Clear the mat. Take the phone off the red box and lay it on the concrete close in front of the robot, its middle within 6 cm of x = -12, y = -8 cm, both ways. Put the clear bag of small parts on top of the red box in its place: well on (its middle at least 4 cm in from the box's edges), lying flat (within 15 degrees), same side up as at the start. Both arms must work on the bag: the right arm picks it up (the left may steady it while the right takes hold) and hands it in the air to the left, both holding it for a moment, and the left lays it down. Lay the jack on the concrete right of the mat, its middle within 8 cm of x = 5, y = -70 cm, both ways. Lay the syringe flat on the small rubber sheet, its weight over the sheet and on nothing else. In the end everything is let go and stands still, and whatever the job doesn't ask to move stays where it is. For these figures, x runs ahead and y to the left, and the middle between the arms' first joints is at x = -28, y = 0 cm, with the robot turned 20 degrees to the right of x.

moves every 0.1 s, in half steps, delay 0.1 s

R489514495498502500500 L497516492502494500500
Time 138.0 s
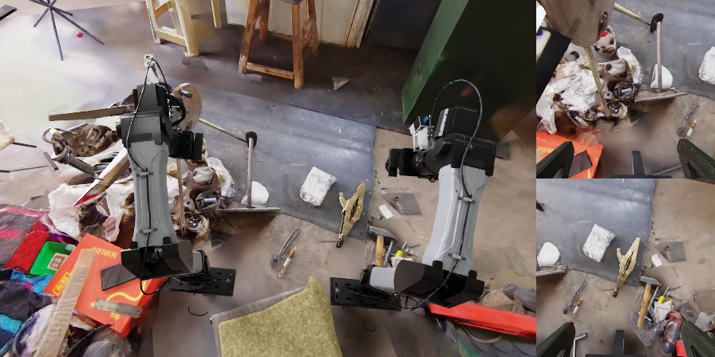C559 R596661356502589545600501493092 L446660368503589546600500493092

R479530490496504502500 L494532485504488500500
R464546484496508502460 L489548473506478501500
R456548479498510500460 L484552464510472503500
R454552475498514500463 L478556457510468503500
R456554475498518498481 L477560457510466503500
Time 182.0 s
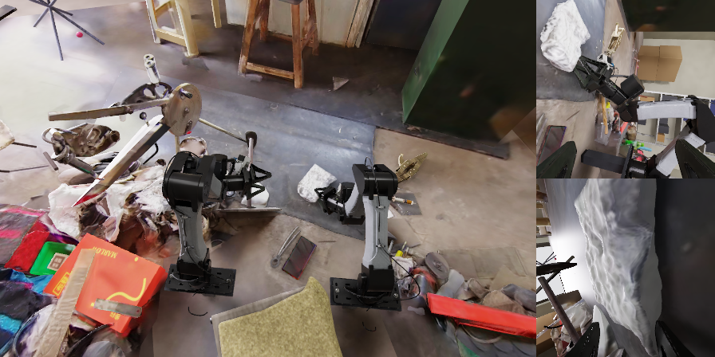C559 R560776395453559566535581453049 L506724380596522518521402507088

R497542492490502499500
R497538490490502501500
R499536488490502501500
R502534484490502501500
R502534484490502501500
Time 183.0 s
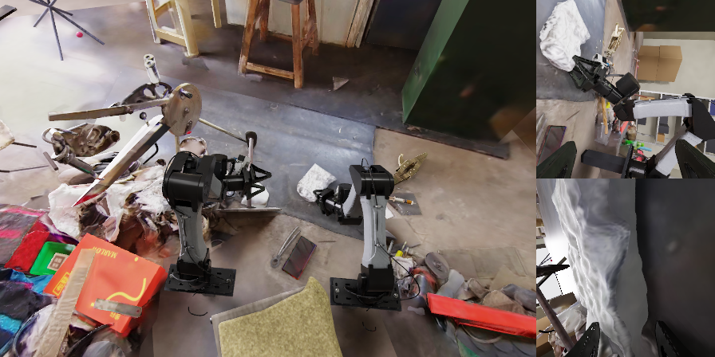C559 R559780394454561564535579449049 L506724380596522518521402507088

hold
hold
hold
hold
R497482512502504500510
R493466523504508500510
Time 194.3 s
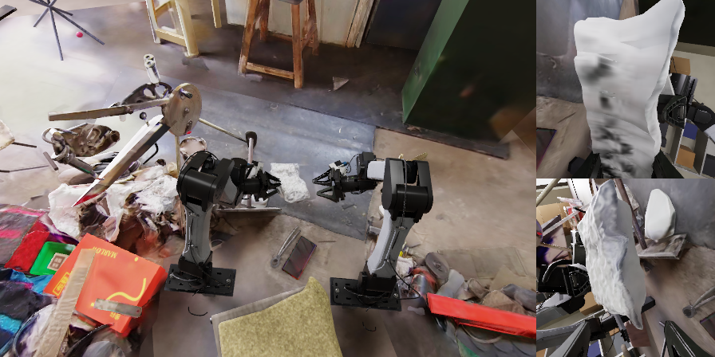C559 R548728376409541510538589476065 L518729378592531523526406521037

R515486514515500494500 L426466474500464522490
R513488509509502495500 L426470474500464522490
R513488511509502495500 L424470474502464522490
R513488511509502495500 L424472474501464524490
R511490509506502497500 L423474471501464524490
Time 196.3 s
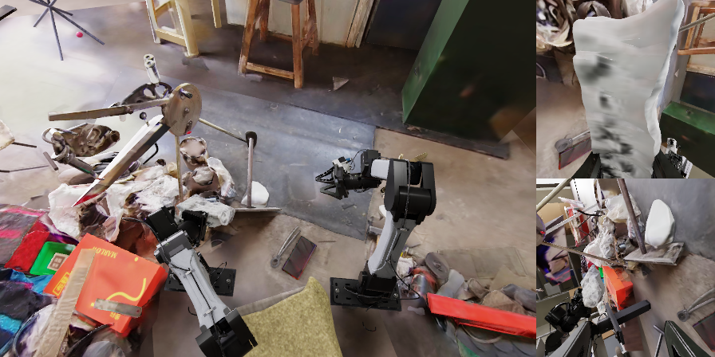C559 R551726378410542513540590482065 L454718342527565571516424563037

L436488481526498517490
L429484484530500521490
L423484484530498523490
L419486483529498525490
L418490481527494525490
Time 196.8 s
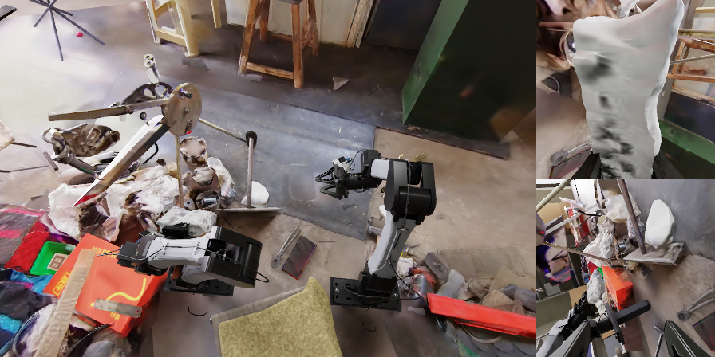C559 R551726378410542513540590482065 L439721335517559579502420559037

L414496479523492525490
L410498478522488522490
L410500476520484518490
L410502476521482514490
L410502474519480510490
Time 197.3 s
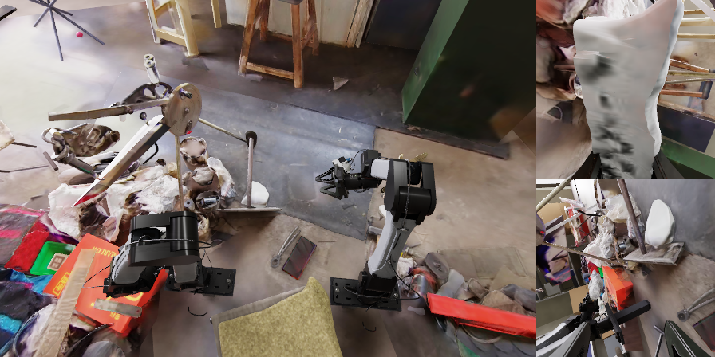C559 R551726378410542513540590482065 L425723330506550587500413550037

L410502474519478508490
L409502472519476506490
L413504466518476504490
L414504460516476502490
L435500469514482504490
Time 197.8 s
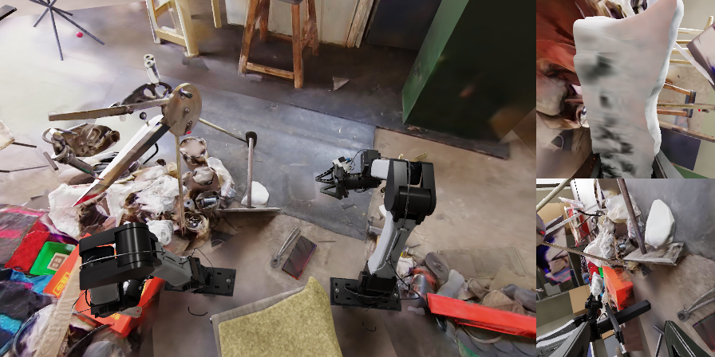C559 R551726378410542513540590482065 L408727324492541591495409541037

L437502465512488503490
L434504461510492503490
L427510450506498505490
L431512446504504504490
L436516441499510506490
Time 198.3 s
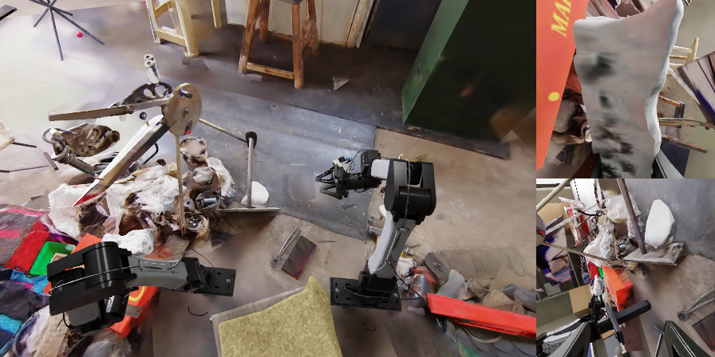C559 R551726378410542513540590482065 L394730314485535592489406534037

L444522440495514508490
L464520458493512509490
L475526467493512507490
L483530472496512504490
L481534472496510502490
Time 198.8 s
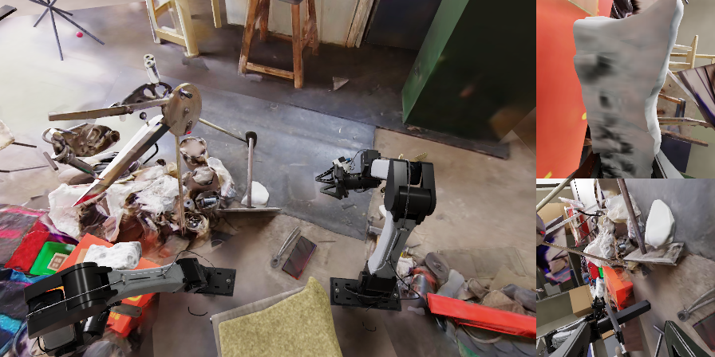C559 R551726378410542513540590482065 L383733305488535593494406534037

L490522481496508500490
L499520494498508500490
L504520502498508498490
L505524507500506498490
L503524508498506498490
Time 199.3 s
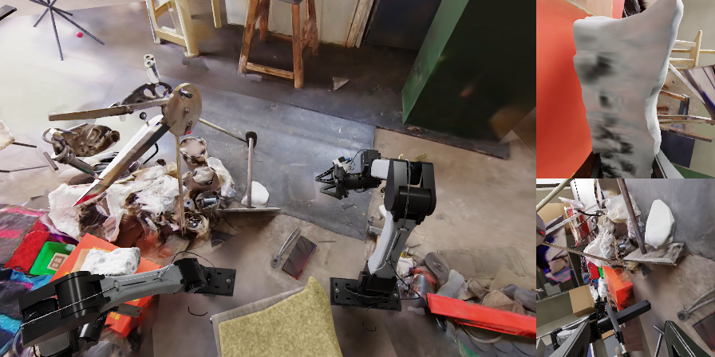C559 R551726378410542513540590482065 L382737303491535593496406535037

L501518506498506498490
L501518506498506498490
L501520506498506498490
L501522506
L502516504
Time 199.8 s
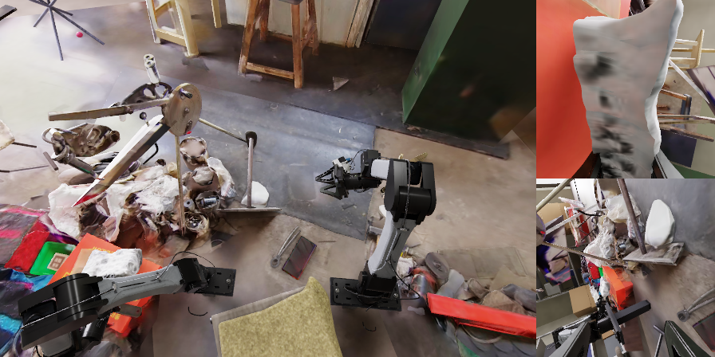C559 R551726378410542513540590482065 L382741303491536593496407535037

L502510504
L500508504
L500506504
L500506504
L500506504
L502506504
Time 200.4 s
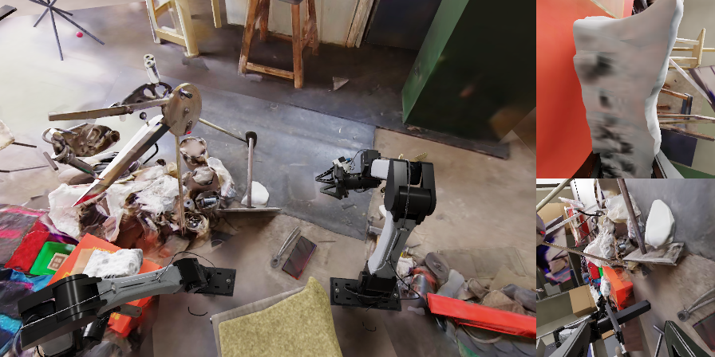C559 R551726378410542513540590482065 L382742303492536593496407536037

L502504502
hold
hold
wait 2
L500498500502500498540
L500498500502500498540
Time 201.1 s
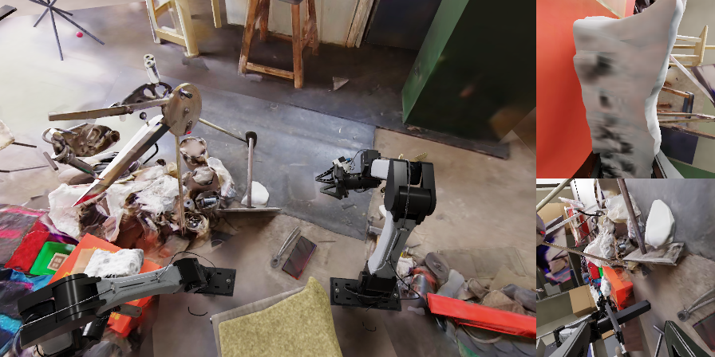C559 R551726378410542513540590482065 L382743303494536593497407536041

L500500500500500500535
L502500500500500500505
hold
hold
hold
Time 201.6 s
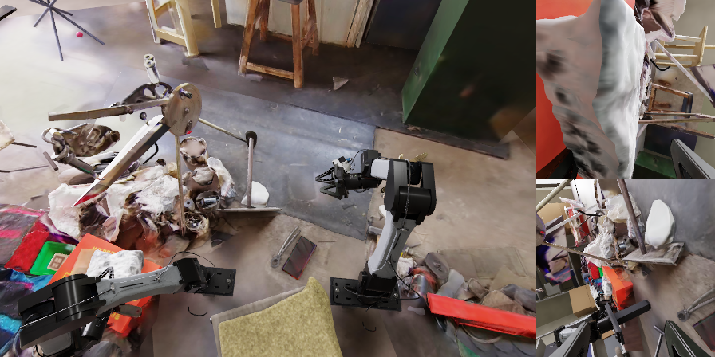C559 R551726378410542513540590482065 L382743303494536593496407536079

hold
L502500486
L503500472
L502500460
L504504446
L504502442
L506500444
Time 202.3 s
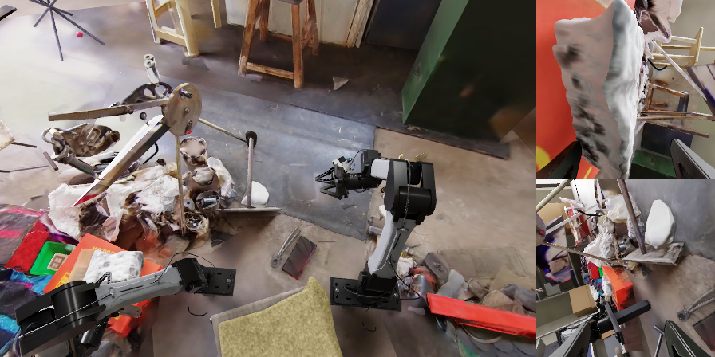C559 R551726378410542513540590482065 L382742299494534594495406534079

L508482445494504503500
L510466445494504503500
L507440452486504502500
L504416460477504506500
L499408468473504507500
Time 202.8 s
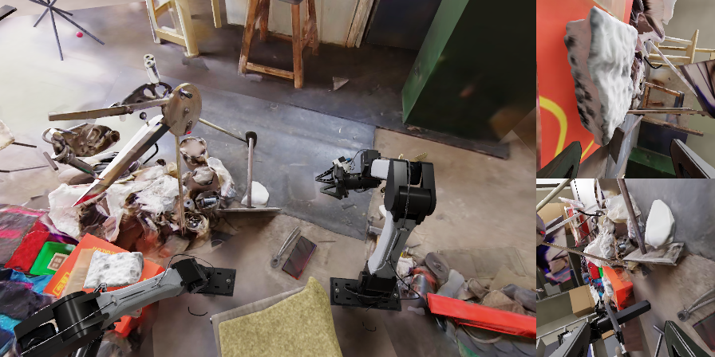C559 R551726378410542513540590482065 L383735290494534594493406534079

L499414474475502503500
L502452480484500498500
L504478484488500497500
L504488486490500497500
L504488486492500499500
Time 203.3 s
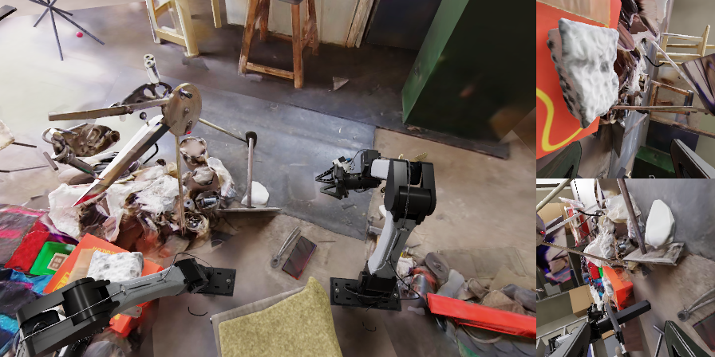C559 R551726378410542513540590482065 L383725288495542590496409542079

L502488486492500501500
L502488486492500501500
L499488488494500501500
L499490492
L500496496
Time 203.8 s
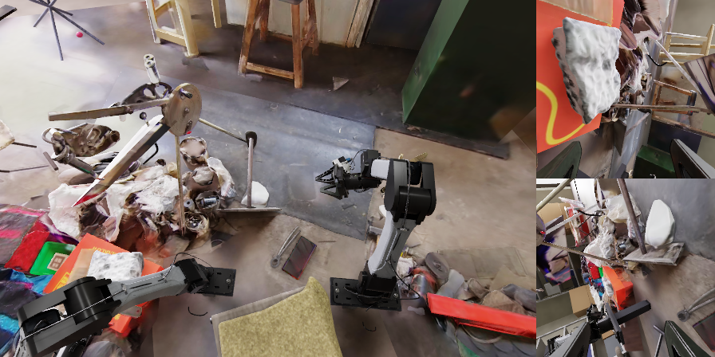C559 R551726378410542513540590482065 L383724287495545589496411544079

hold
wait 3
R517508506499504494500
R535514510498510486500
R560524519496516477500
R578532523493520469500
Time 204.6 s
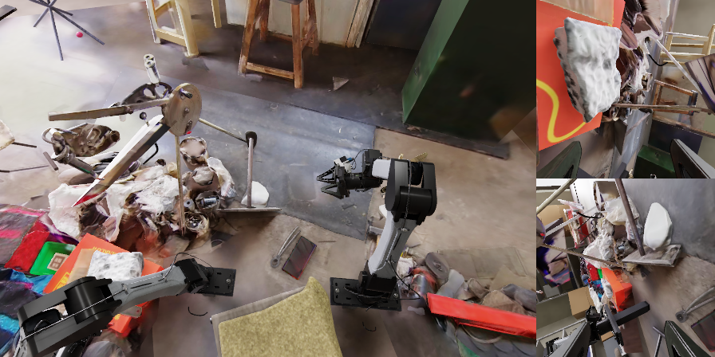C559 R553726379411544515541589481065 L383723286495545589496411545079

R586538525492524465500
R588542524488526462500
R590544522486526460485
R594542524488526460485
R596542527488526460493
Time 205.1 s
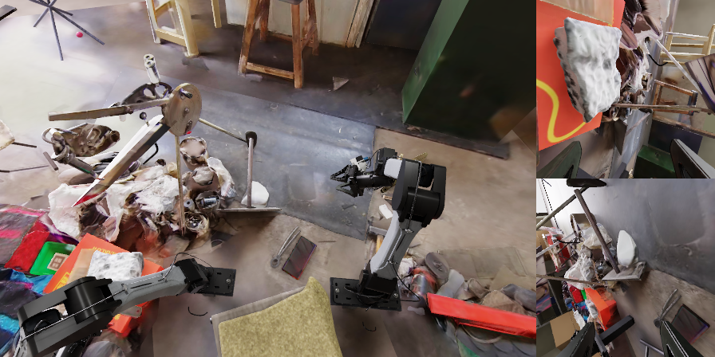C559 R568732384424561525554579473055 L383723286495545589496411545079

R596546523486528460500
R596548521486528460500
R597554519484530460500
R597556517482530462500
R599560515480530462500
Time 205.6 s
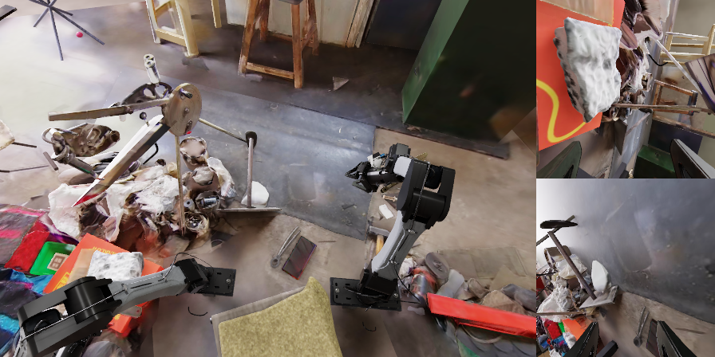C559 R585735390445576534566565463051 L383723286495545589496411545079

R599568513480532464500
R600574509478532463500
R598576507478532465500
R600572507478532463500
R602570507480534464500
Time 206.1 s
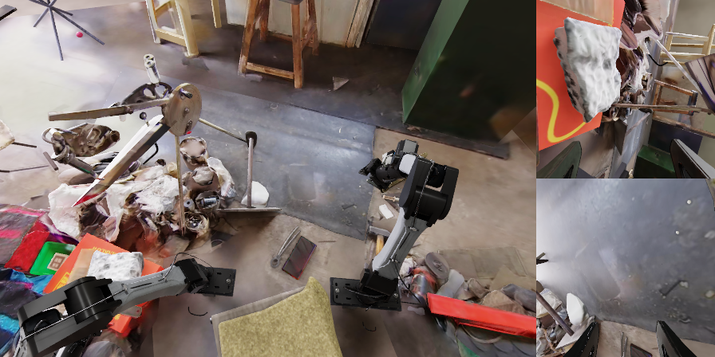C559 R600740396466586538571550451051 L383723286495545589496411545079

R602570505480534464500
R604570503480534464500
R604572501478534463500
R604572501480534464500
R604570501480534462500
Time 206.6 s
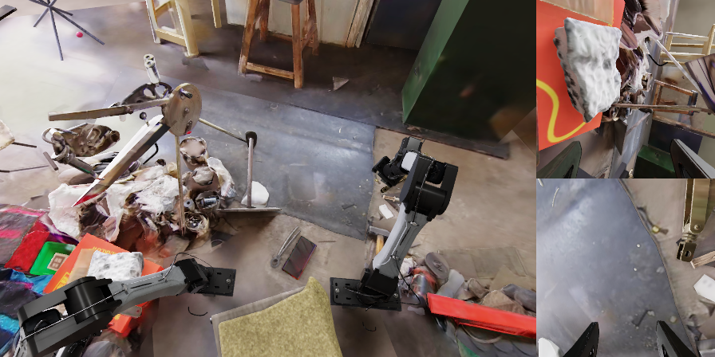C559 R619747402493592538571531437051 L383723286495545589496411545079

R601574497480534464500
R591576494481530468500
R572570486483526476500
R558570480484520482500
R550566483485516486500
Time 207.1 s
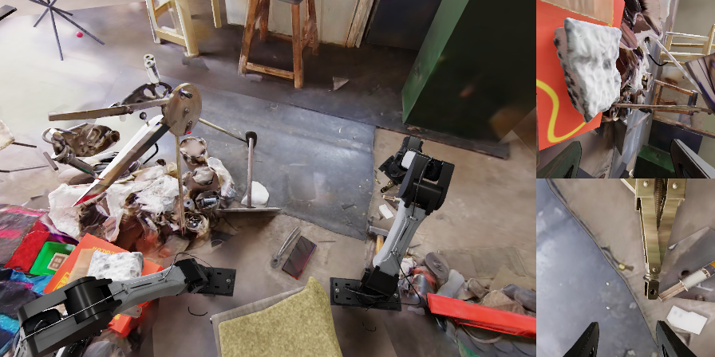C559 R633754406515593534566516427051 L383723286495545589496411545079

R546566485487514491500
R540564482487514491500
R532560479489512493500
R526558479489510495500
R522556478489510495500
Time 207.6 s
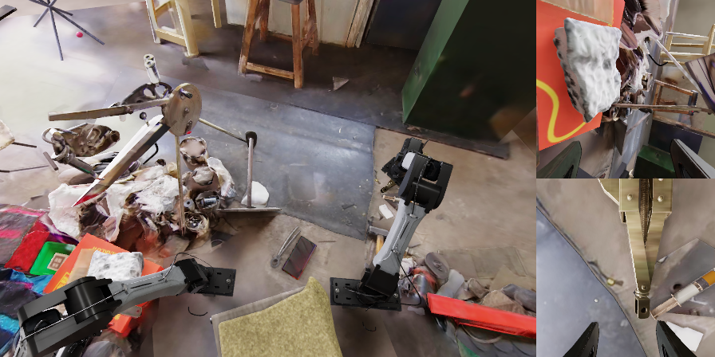C559 R638758407520593532564513424051 L383723286495545589496411545079

R522558478489508495500
R523560476488508497500
R523560476488508497500
R519554476488508497500
R515548477488508497500
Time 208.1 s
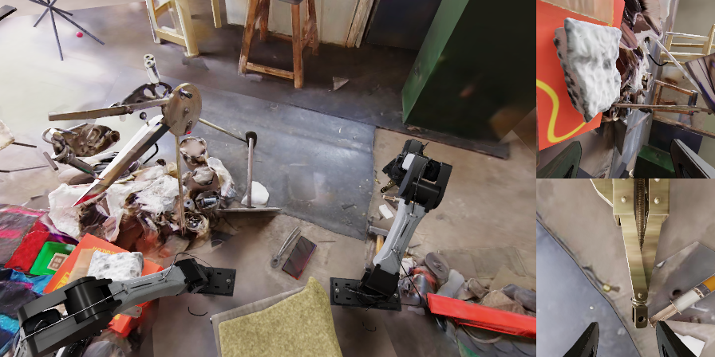C559 R641761408521593532563512423051 L383723286495545589496411545079

R513544477488506497500
R513544477488506497500
R511546475488506497500
R509546473488506497500
R509540475488506497500
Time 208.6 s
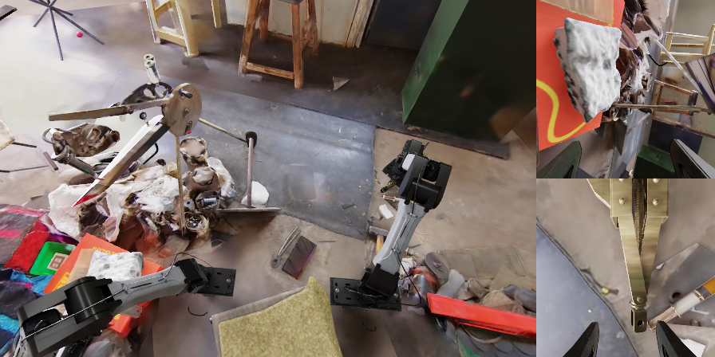C559 R641763407521593531562511423051 L383723286495545589496411545079

R506524483492504497500
R505508490
hold
hold
hold
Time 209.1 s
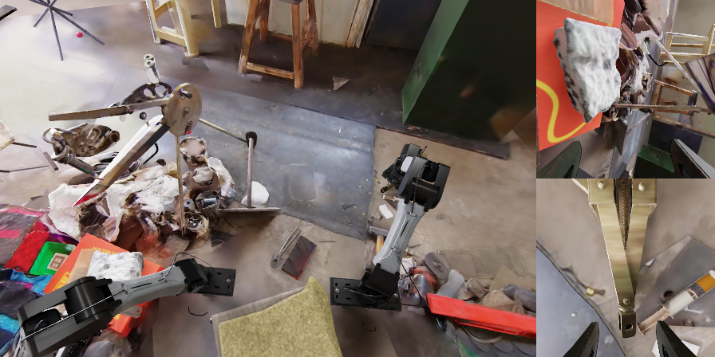C559 R643767405523594526561507421051 L383723286495545589496411545079

hold
R504512504
R511524507
R519542514
R522550517502498502500
R518548518
R514542520
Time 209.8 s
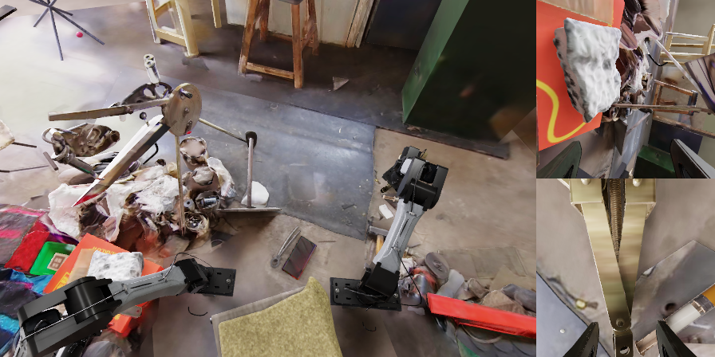C559 R646774405524594525560506420051 L383723286495545589496411545079

R508528523502494500500
R504520523502494500500
R502514518504494500500
R498514514502494502500
R497512510502494502460
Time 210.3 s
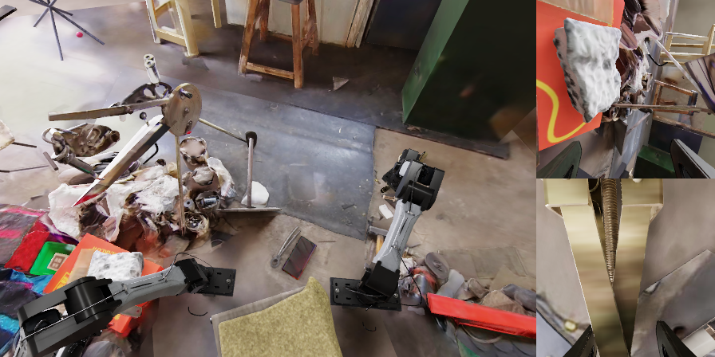C559 R648779408524594526560507420051 L383723286495545589496411545079

R497508510502494502460
R500506502500496500471
R502506498498498500476
R502506498498498500476
R502506498498498500476
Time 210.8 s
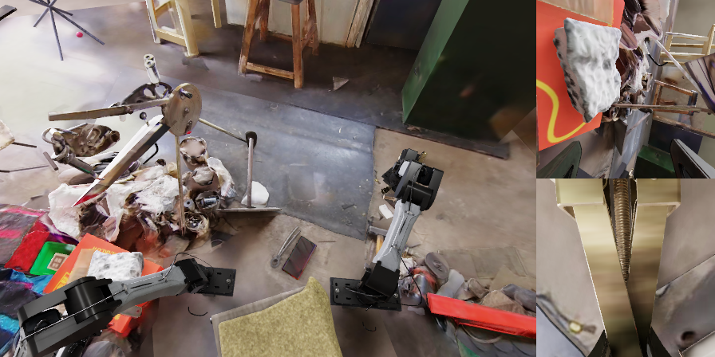C559 R647780409523594527561508421025 L383723286495545589496411545079

R499500506
R496496514498502500490
R494496519500508498490
R491496527502514498490
R489500529504516498490
R489504529504516498490
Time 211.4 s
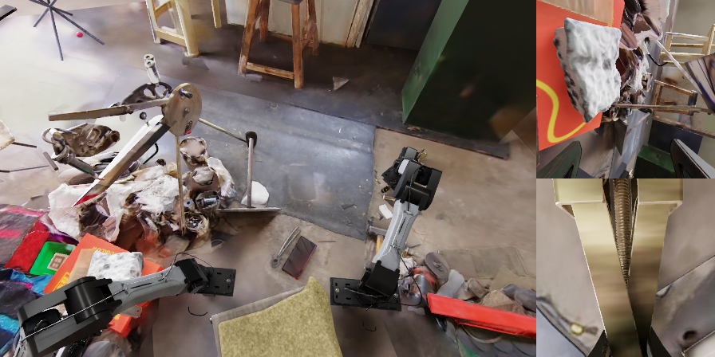C559 R647780410523594524559506420025 L383723286495545589496411545079

R491504523504510498490
R494502517504506498490
R495500513504504498526
R495500513504502498526
R493500513504502498521
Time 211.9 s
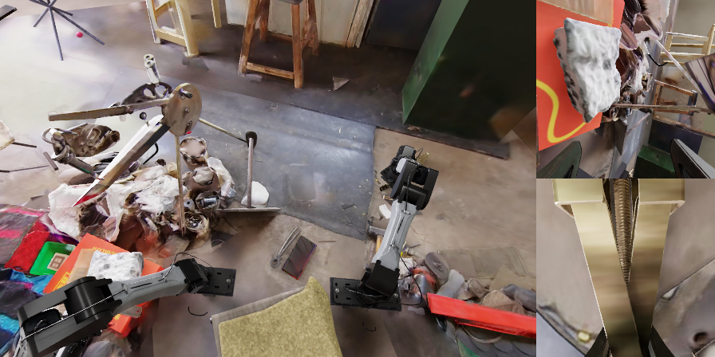C559 R647781412525594524555506417039 L383723286495545589496411545079

R491496511
R491494511
R491494509
R491494507
R493496505
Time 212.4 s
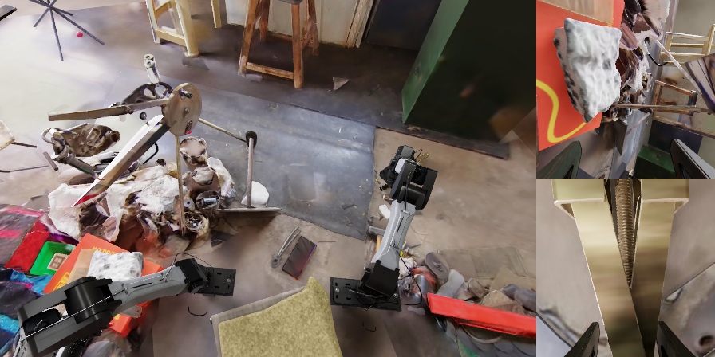C559 R646781413525594524554507416050 L383723286495545589496411545079

R494482499
R493468493
R486442484
R480412480
R481374488
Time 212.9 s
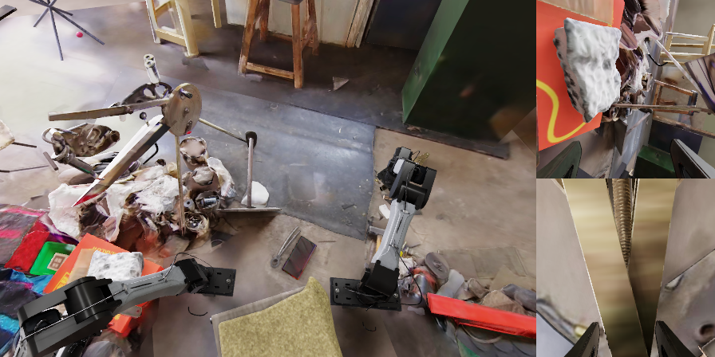C559 R643782410524595522554505416050 L383723286495545589496411545079

R481354490508500497500
R481372488506500497500
R482400482
R486442480
R490470481
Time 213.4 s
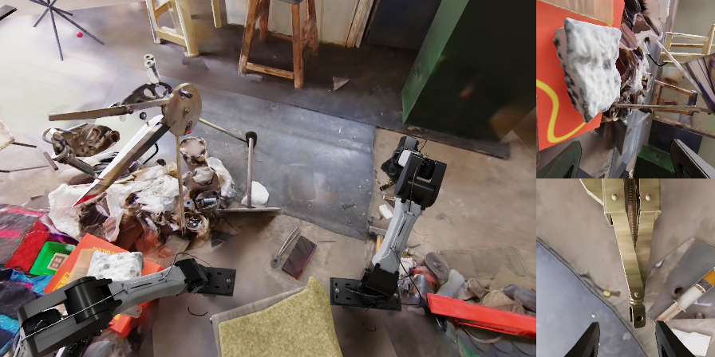C559 R641762409526593526555508417050 L383723286495545589496411545079

R494480483
R496478485
R497478488
R497476488
R499476494
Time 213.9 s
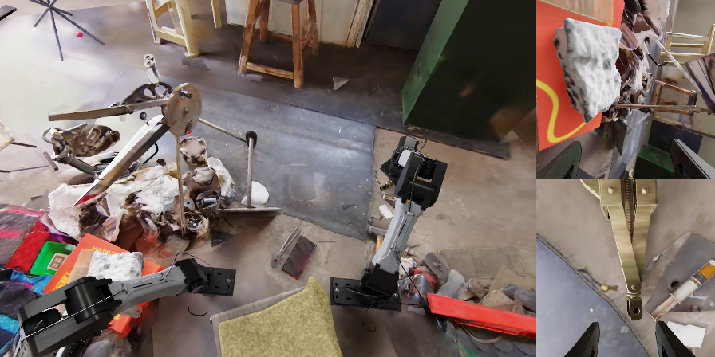C559 R639761407525594524555507417050 L383723286495545589496411545079

R502480498
R502490500
hold
R498504496
R500504496
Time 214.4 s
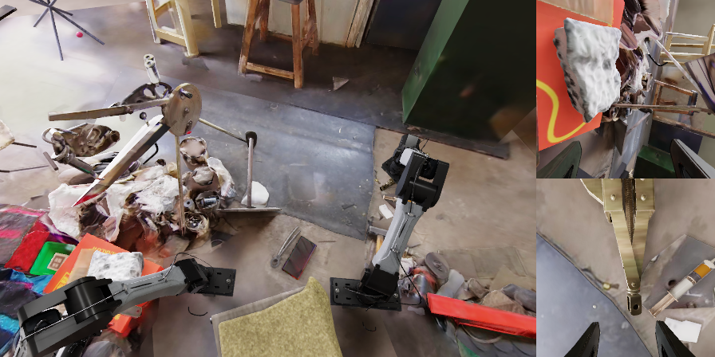C559 R639757407526593525555508417050 L383723286495545589496411545079

R500504498
hold
hold
hold
hold
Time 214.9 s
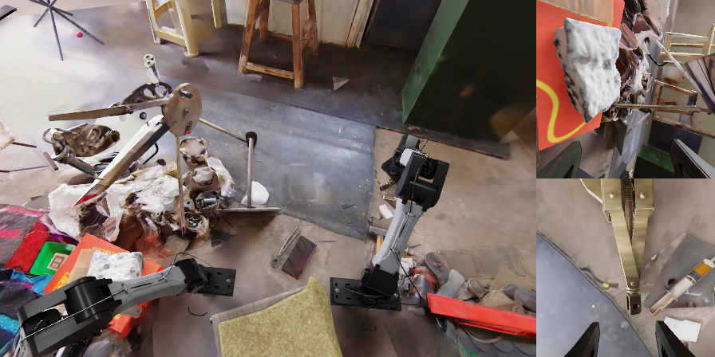C559 R639758407525593525555507417050 L383723286495545589496411545079

hold
hold
hold
hold
hold
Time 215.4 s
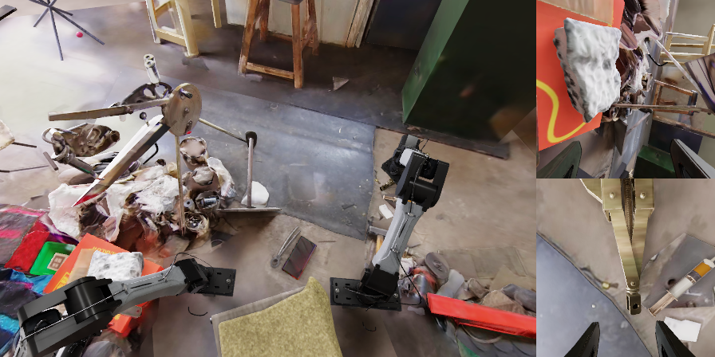C559 R639758407525593525555507417050 L383723286495545589496411545079

hold
hold
hold
hold
hold
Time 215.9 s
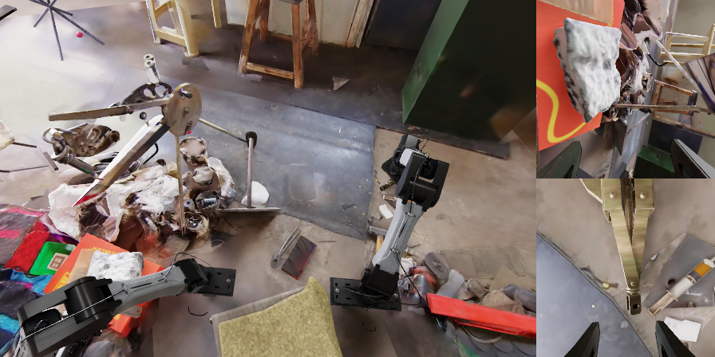C559 R639758407525593525555507417050 L383723286495545589496411545079

done
